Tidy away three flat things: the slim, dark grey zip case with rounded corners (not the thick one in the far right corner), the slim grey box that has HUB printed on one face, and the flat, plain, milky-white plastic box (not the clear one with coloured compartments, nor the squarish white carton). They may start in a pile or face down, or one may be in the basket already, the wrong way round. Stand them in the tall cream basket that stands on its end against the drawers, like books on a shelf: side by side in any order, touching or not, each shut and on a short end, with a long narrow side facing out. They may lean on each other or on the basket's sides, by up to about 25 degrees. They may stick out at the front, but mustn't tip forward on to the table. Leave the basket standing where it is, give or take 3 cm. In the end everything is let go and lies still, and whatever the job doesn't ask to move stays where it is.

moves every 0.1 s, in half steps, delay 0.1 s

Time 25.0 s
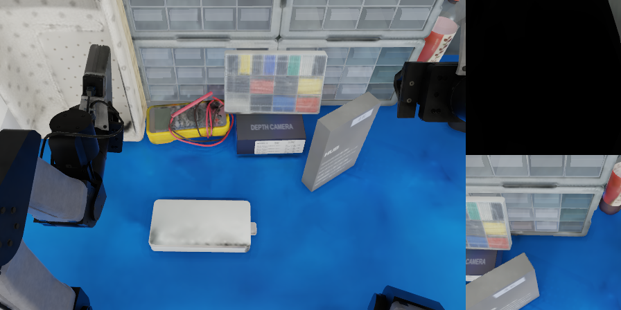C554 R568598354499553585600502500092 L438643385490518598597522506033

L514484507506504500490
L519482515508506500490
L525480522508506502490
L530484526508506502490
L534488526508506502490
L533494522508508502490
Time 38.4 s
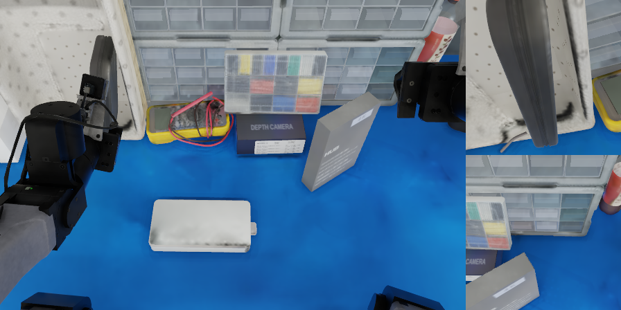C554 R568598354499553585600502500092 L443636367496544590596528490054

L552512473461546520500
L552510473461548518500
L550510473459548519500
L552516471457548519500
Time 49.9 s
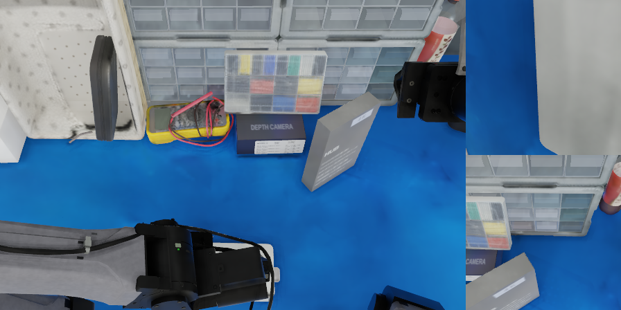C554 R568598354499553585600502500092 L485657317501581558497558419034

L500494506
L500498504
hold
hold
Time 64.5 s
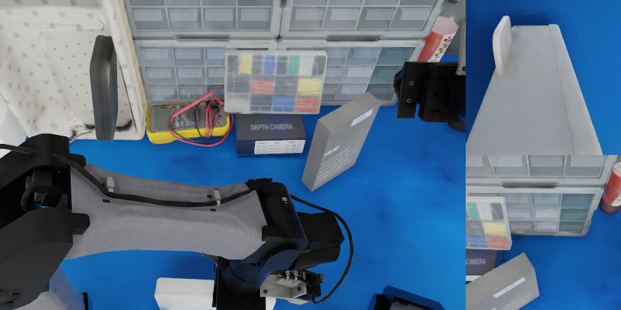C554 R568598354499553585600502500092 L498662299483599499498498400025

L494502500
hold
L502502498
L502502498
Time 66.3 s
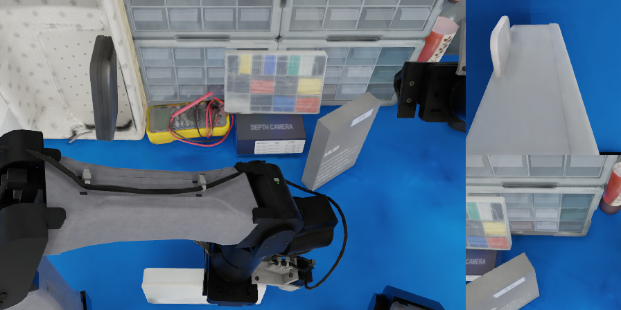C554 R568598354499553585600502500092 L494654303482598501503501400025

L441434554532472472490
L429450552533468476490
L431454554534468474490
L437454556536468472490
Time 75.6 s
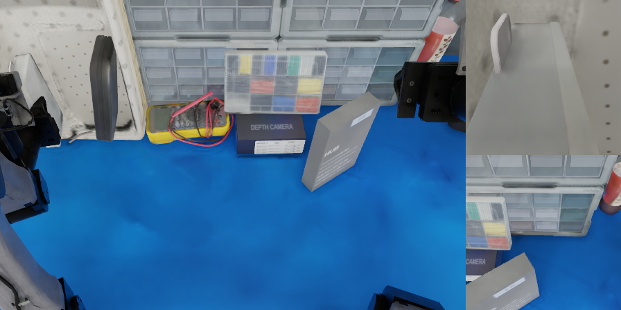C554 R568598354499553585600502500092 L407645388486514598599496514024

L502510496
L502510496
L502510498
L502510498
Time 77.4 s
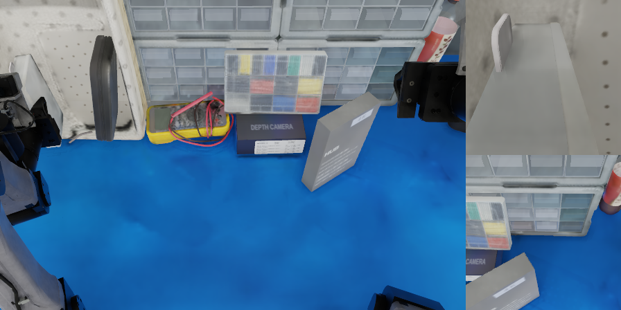C554 R568598354499553585600502500092 L407645389486513598599496514024

L497510524
L499510518
L499510514494500498490
L499510514494500498490
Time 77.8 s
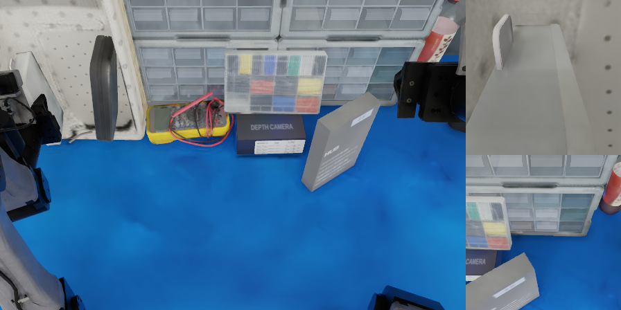C554 R568598354499553585600502500092 L407645390486513598599496515024

L499510514494500498490
L499510514494500498490
L499510512
L498510508
L498510506
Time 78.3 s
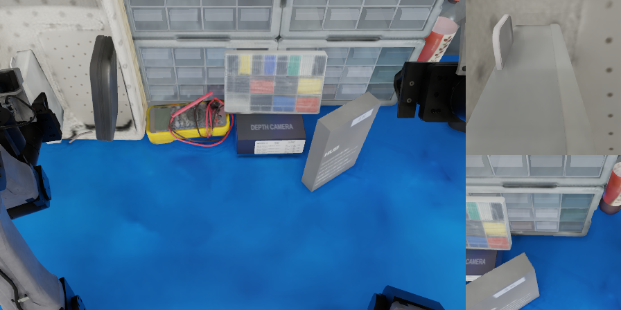C554 R568598354499553585600502500092 L407645391486513598599496515024

L500510504
L500512502
L500512502
L500512500
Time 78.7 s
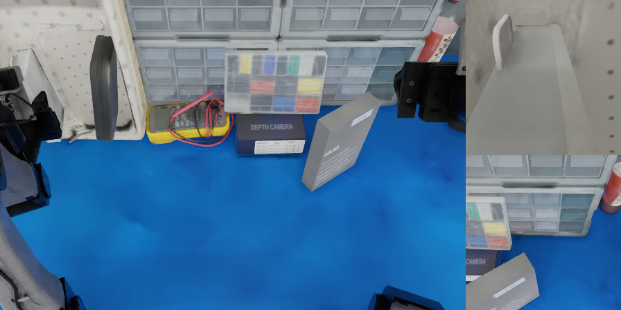C554 R568598354499553585600502500092 L407645392486513598599496515024

L500510500
L500510498
L500508498
L500506498
L500508498
L500506498
L500506498
L500506498
L500506498
L500506498
L500506498
L500506498
L500510500
L500514502
L500514502
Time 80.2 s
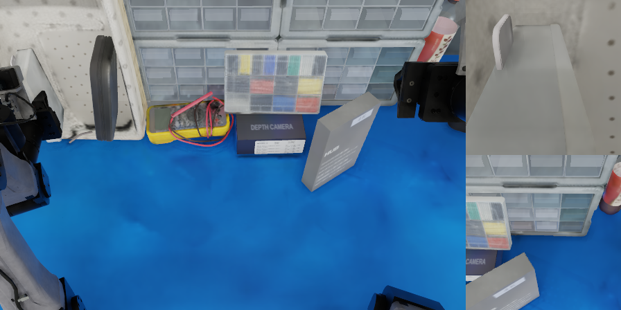C554 R568598354499553585600502500092 L407645392486513598599496515024

L500514502
L500512498496500500514
L502512496
L502512496496500498523
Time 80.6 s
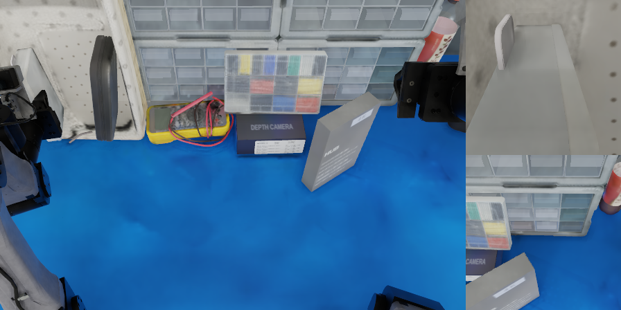C554 R568598354499553585600502500092 L407647392486516598599495515031

L502484500506500504512
L498460502514500507506
L498460502514502507500
L498460502514502507500
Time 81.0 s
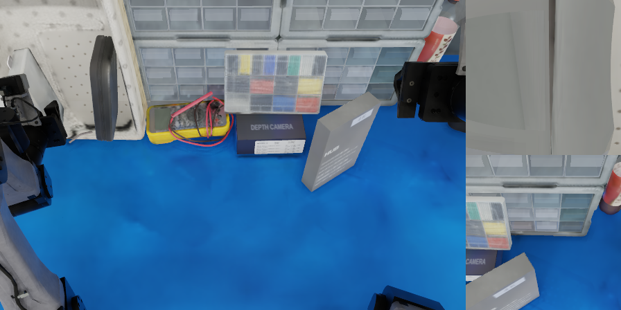C554 R568598354499553585600502500092 L407652392486522597599494516048

L498462500514500507500
L498462496514500507500
L498462492514500507500
L499462482514500505500
L501460476514500507500
L504454468516502507500
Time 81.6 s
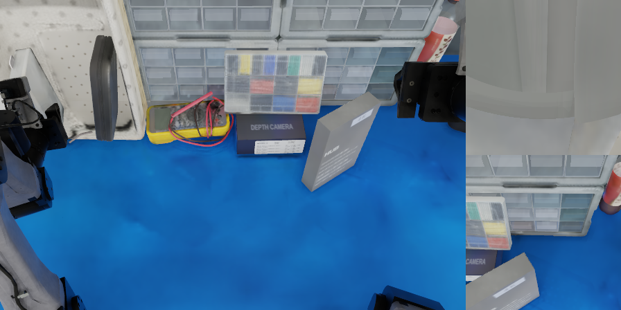C554 R568598354499553585600502500092 L408653390486523596599494516048

L502446464518502507500
L502442460519502509500
L504442460519502509500
L508438459514504507500
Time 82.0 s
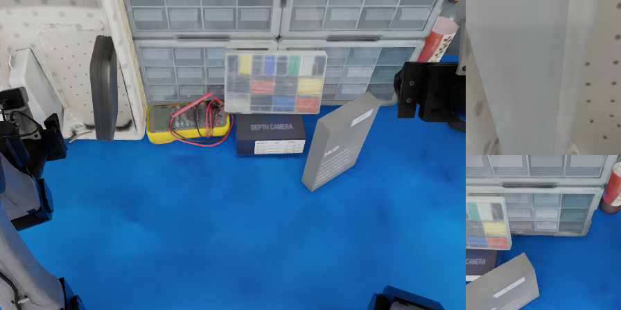C554 R568598354499553585600502500092 L408653384485524596598493517048

L506436462512504507500
L504440470510504505500
L506454468502504502500
L510470461492506500500
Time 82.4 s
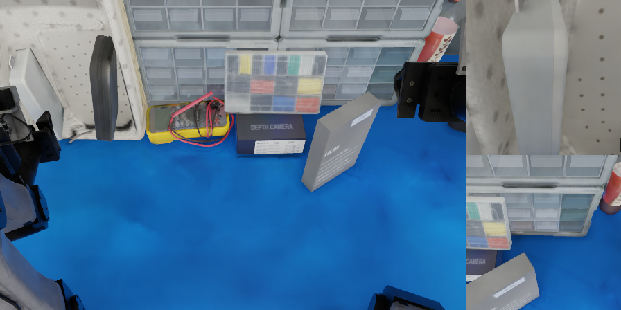C554 R568598354499553585600502500092 L409645379484519597598495517048

L510476463490504499500
L510482469492504498500
L509502479492504497500
L507510486492504497500
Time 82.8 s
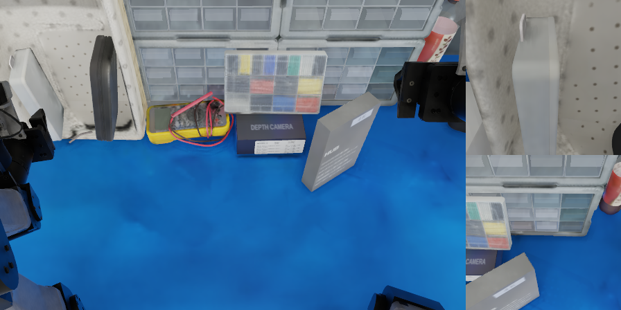C554 R568598354499553585600502500092 L409640375484521596598496517048

L505506488
L503494492
L504486494506504502500
L502482494506504504500
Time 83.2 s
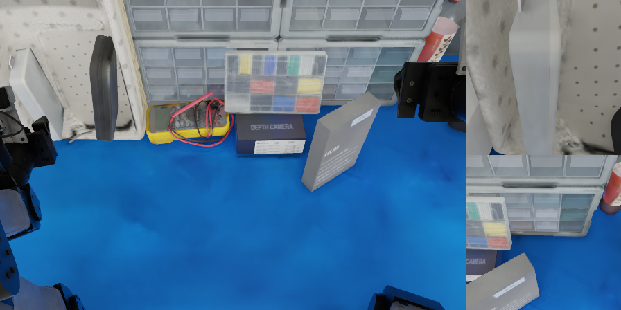C554 R568598354499553585600502500092 L410643374485527595598495517048

L502484496506504504500
L502486498506504504500
L502492500
L502494502
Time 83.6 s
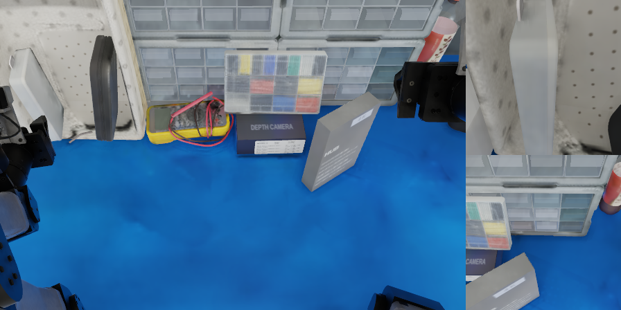C554 R568598354499553585600502500092 L410642373486525596599495515048

L500492502
L498490502
L498492502
L498496502
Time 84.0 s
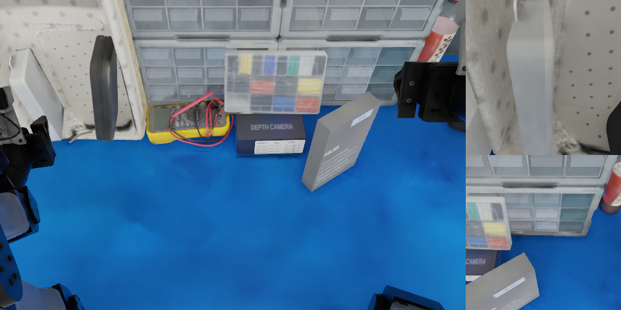C554 R568598354499553585600502500092 L410642373487525596599496515048

hold
hold
hold
hold
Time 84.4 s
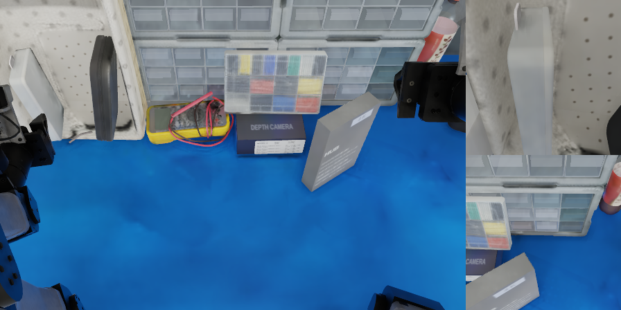C554 R568598354499553585600502500092 L410641373487523596599496515048

L500504500
L503508492492498497500
L507510486488498495500
L529502476486504495500
L548494471484508497500
L572502471486516499500
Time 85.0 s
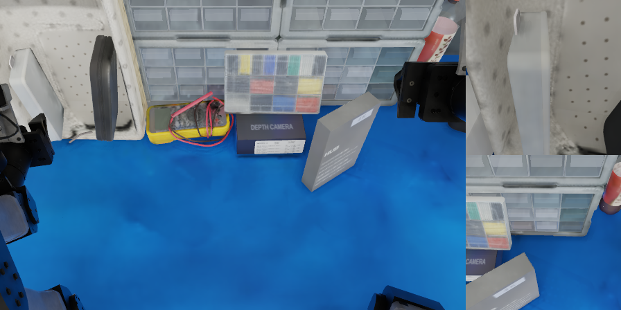C554 R568598354499553585600502500092 L411638372487523596599496514048

L591518474484522497500
L591536476482522497500
L589540478484522497500
L589532480488520499500
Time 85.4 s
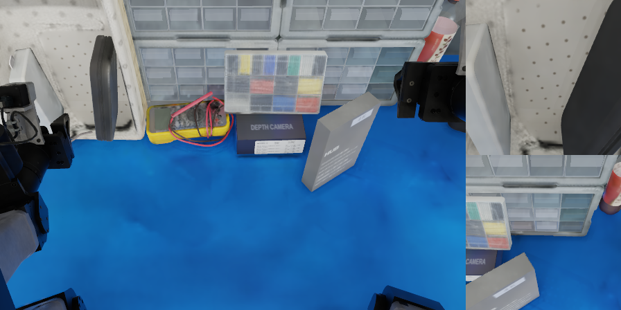C554 R568598354499553585600502500092 L425635369499523597600498501048

L589528480488520499500
L561522484490512499500
L557520486492510498500
L563522486490512499500
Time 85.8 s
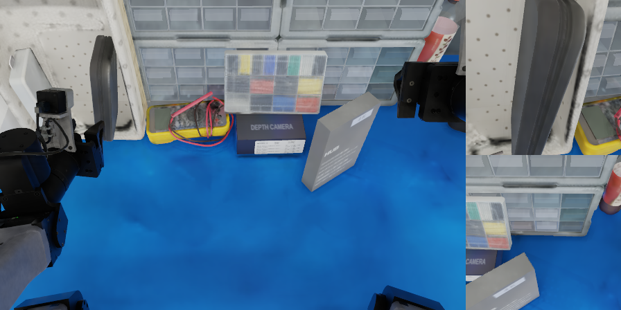C554 R568598354499553585600502500092 L439636367513524596599498487048

L579522483492518498500
L557516486492512498500
L555518487492510498500
L563516488494512498500
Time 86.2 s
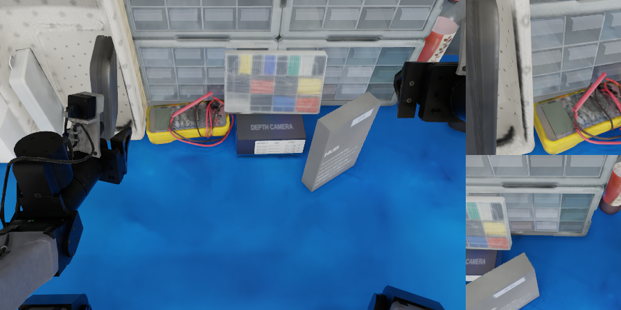C554 R568598354499553585600502500092 L452637365524524594597500475048

L579516485494516498500
L557514488494510496500
L556510493496508496500
L562510494496510496500
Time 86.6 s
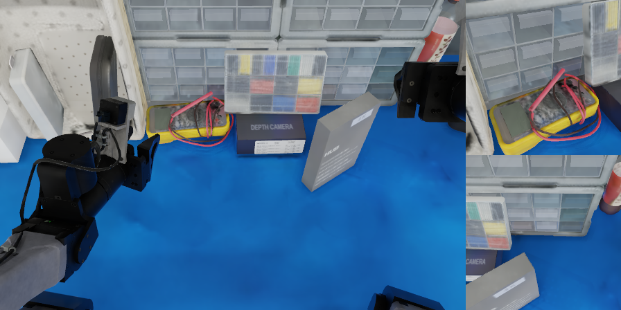C554 R568598354499553585600502500092 L464638363535525590593500464048

L580508491498516496500
L560500494500512496500
L560494498502510496510
L566490500504512496510
